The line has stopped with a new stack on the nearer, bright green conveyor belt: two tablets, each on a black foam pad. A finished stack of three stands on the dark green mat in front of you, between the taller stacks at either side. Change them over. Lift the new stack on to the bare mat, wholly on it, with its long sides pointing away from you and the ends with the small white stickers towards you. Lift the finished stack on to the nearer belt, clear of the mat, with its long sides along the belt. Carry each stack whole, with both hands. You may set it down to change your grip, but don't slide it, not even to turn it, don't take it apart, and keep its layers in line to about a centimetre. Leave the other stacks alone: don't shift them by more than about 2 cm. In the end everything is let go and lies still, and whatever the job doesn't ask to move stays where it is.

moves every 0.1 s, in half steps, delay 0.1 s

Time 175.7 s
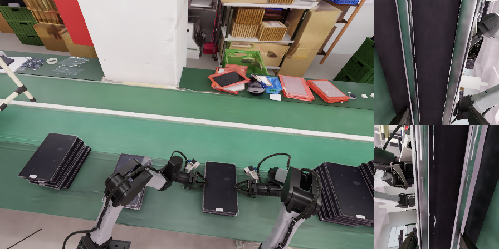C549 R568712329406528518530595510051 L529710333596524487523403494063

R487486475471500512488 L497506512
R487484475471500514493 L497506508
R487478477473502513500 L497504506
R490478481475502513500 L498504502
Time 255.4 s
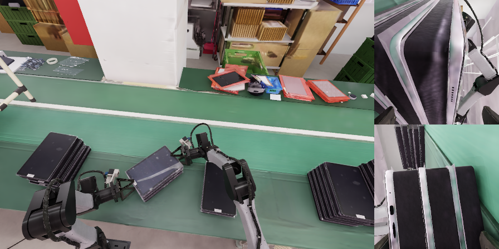C549 R490709369404526490524596514090 L444705329587515548516401502092

R509510505 L498524496485492506500
R509510505 L498506502494496503500
R509510505 L498496502
R509510505 L500492502
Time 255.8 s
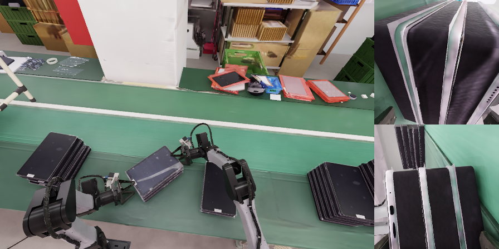C549 R490709369404526490524596514090 L443709328584521549518402511092

R506504503 L502490502
R504496503498500502500 L504490503506502499500
R504490502498498504500 L505490505506502499500
R504490502 L505492505506502499500
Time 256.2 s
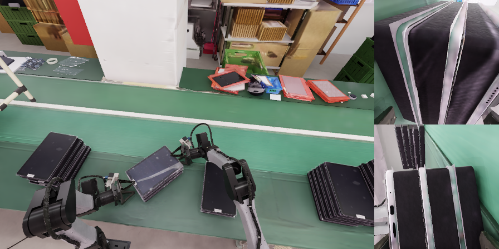C549 R491709369404526490524596514090 L443709328584521550518402511092

R500490498 L505494505506502499500
R491490493 L509496505
R487490492 L511498505
R487490490 L509500507
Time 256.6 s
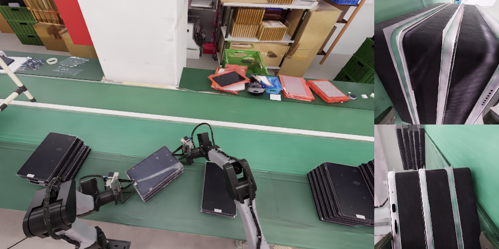C549 R492709370404525491524596514090 L444708329584520550517402510092

R487490490 L505502507
R487490490 L505502505
R487490490 L504502502
R487490490 L504502502
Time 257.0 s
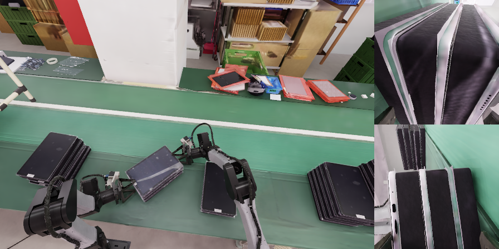C549 R492709370404525491523596514090 L444708330584520550517402509092

R489490491 L504504500
R493490493 L504504500
R493490495 L502502500
R493490495
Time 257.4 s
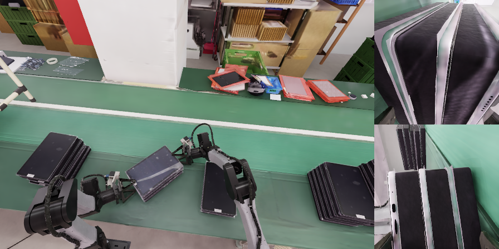C549 R492709370403524490523596513090 L444708330584520550517402509092

R496490497
R496490497
R496490497
R496490497
R496492497
R496492497
R496492497
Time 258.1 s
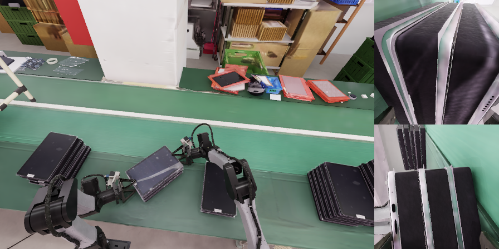C549 R492709369403524490523596513090 L444708330584520550517402509092

R496492497
R496492497
R496492498
R498492500
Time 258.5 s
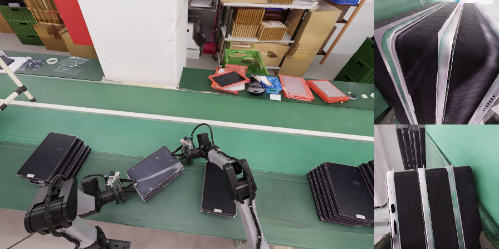C549 R491709369404525490523596512090 L445708329584520550518402509092

R500492502
R502492504
R502492504
R502492504
R502492504
R502492504
R498486500502498502500 L504496502502502500500
R491478495502496504500 L510492503502506500500
R491478495 L508492503
R494480497 L504494502
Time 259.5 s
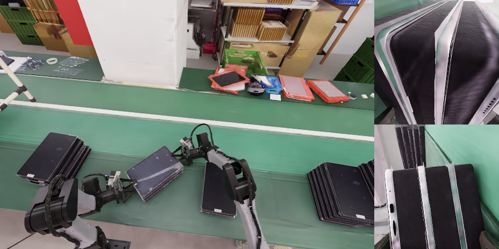C549 R491709368404525489524596512090 L445708330585520549518402508092

R496484498 L502494502
R496486498 L502494500
R496486498 L502494500
R496486498 L502494500
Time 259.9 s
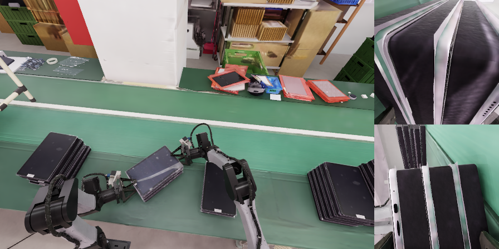C549 R490708368404525489524596513090 L445708330585520548518402509092

R493480495503494506500 L502494500
R491476491505492507500 L502494500
R489474491505492509500 L502494500
R489474491503492510500 L502494500
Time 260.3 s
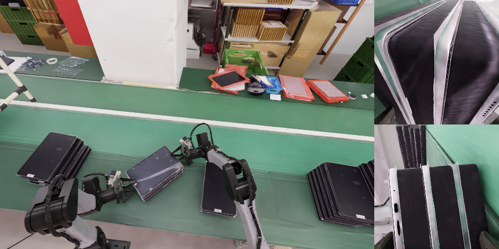C549 R490708368404525489523596513090 L445708330585520548518402509092

R489474493503492508500 L502494500
R489474493503492508500 L502494500
R489474493503492508500 L502494500
R489476493503494508500 L502494500
R489478493503494508500 L502494500
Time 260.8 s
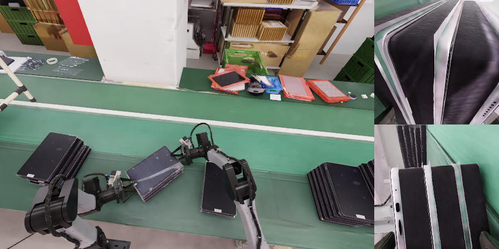C549 R490708368404525489523596514090 L445708330585520548518402509092

R489478493503494508500 L502494500
R491478493503494508500 L502494500
R491478493503494508500 L506490497506504499500
R491478493503494508500 L509486495508508497500
R493484495501496506500 L509486495508508497500
R496490497 L507488495508508497500
R496490497 L507488495508506497500
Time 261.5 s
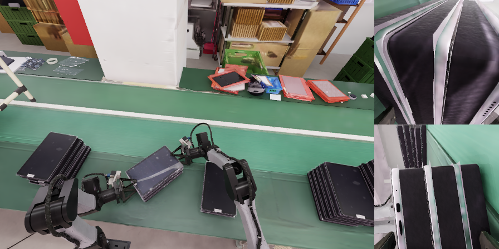C549 R490708368404525489523596513090 L445708330586520548518402508092

R496490497 L507486495508506497500
R496490497 L507486495508506497500
R496490497 L507486495508506497500
R496490497 L507488495506506497500
R496490497 L507486495506506497500
R496492497 L507486495508506497500
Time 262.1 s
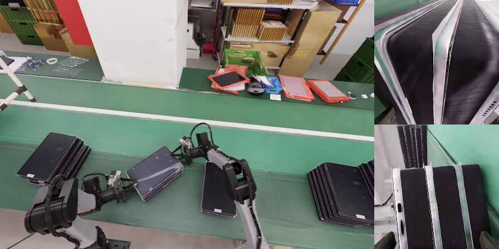C549 R490708368404524489523596513090 L445708330586520548518402508092

R496494497 L507488495505506495500
R496494497 L507486495505506495500
R496496497 L507488495505506495500
R496496497 L507488495505506495500
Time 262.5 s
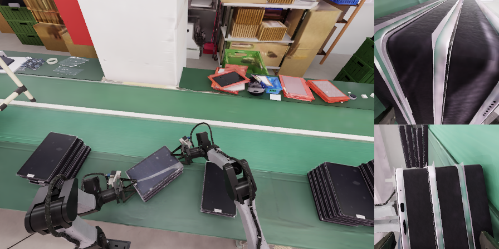C549 R490707368403523488522597514090 L445708330586520548518402508092

R496496497 L507488495505506495500
R496496497 L507488495505506495500
R496496497 L507488495505506495500
R496498497 L507488495505506495500
R496498497 L507488495506506497500
R496498497 L507488495505506495500
R496498497 L507488495505506495500
R497500494500498500500 L496500498500498498500
R499502494 L486512500496492500500
R499502494 L484514500496490502500
R499502494 L488514499496492502500
R499502494 L490512499496494502500
R499502494 L496502498500498500500
R499504494 L500494500504500500500
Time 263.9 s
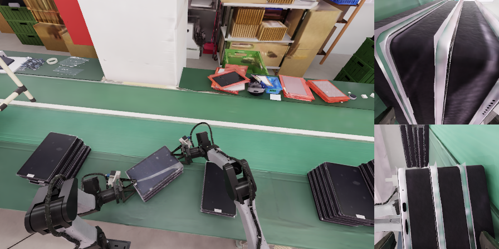C549 R490707368403523488521597515090 L445708330585520549518402508092

R500502496 L502488500506502497500
R500504496 L504484502508504497500
R500502496 L504482502508504497500
R500504496 L504482502508504497500
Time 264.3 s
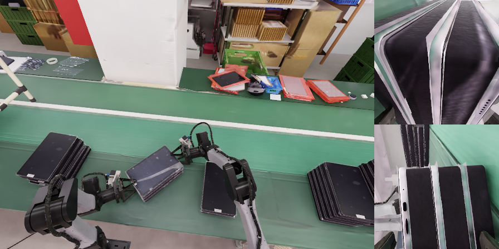C549 R490707368403523488521596515090 L445708330586519548518402506092

R500504496 L504482502508504497500
R500504496 L504482502508504497500
R500504496 L504482502508504497500
R500504496 L504482502508504497500
R500504496 L504482502508504499500
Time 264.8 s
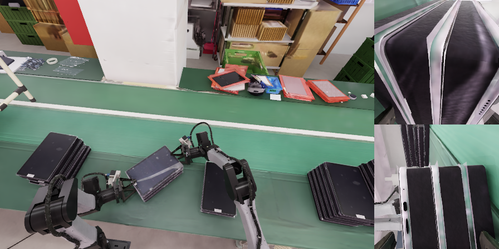C549 R490707368403523488521596516090 L445708330585519548518402507093

R500504496 L504484502510506499500
R500504496 L504484500510506499500
R500504496 L502484500510506497500
R500504496 L502484502510506497500
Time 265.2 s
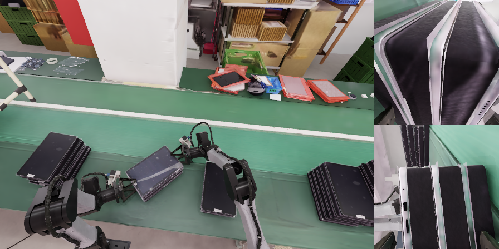C549 R490707368403523488521596516090 L445708330585519549518402507093

R500504496 L502484502510506497500
R500504496 L502484502508506497500
R500504496 L502484502508504497500
R500502498 L502484502508504497500
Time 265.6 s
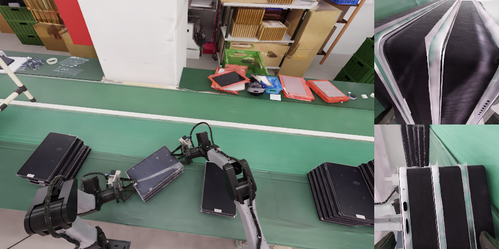C549 R490707368403523488521596516090 L445708330585519548518402507093

R500504496 L502486502508504497500
R500504496 L504490498502504496500
R500502498 L503496496495502495500
L505498493491502493500
R500502498 L503498494491502493500
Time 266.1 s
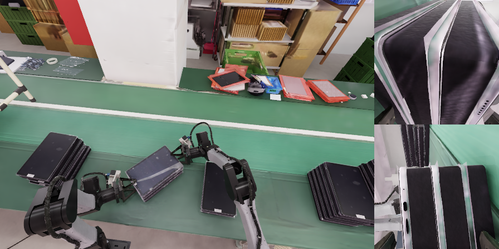C549 R490707368403523488521596516090 L445707330585519548518402507093

L503498494491502493500
R500502496 L505498493491502493500
R500502498 L505498493493502495500
R500504498 L505498493493502495500
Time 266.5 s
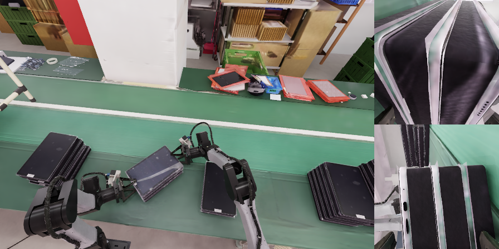C549 R490707368403523488521596516090 L445707330585520548518402508093

R500504498 L503498494493502495500
R500502498 L503500494493502495500
L503500494495502495500
L503500494495502495500
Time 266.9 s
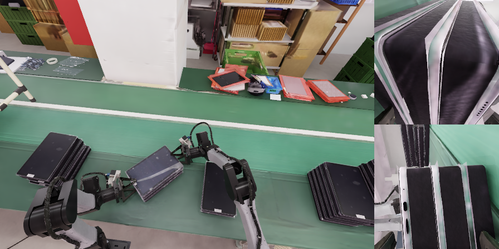C549 R490707368403523488521596516090 L445707330586520548518402509093

R500502498 L503500494495502495500
R500502498 L503500494495502495500
L503500494495502495500
R500502498 L503500494495500495500
R500502498 L503500494495500495500
R500502498 L503500494
R500502498 L503500494
R500502498 L503500494
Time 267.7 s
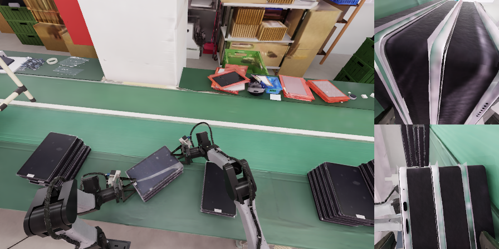C549 R490707368403523488521596516090 L445707330586520548517402510093

R500502498 L505500491
R489496493500498502500 L497500506511500505500
R478492488504494503500 L490498521520496514500
R471490475501490506500 L491496523522498513500
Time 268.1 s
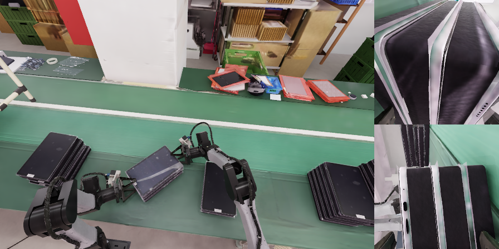C549 R490707368403523488521596516090 L445707330586519548516402511093

R466490466497486506500 L493494525524498513500
R466490466497486506500 L493492525524498513500
R460488456495484509500 L493492525524498513495
R458488451493482509500 L493492527526498513495
R458488449493482509500 L493492527526498513495
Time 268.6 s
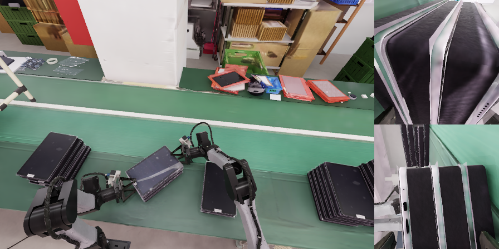C549 R490707368403523488521596515090 L445707330585520548517402511091

R455488445491480509500 L493490527526500513495
R452488439489478509500 L493490527526500513495
R450484440491478511500 L493490527526500513495
R450482438491478511500 L493490527526500513495
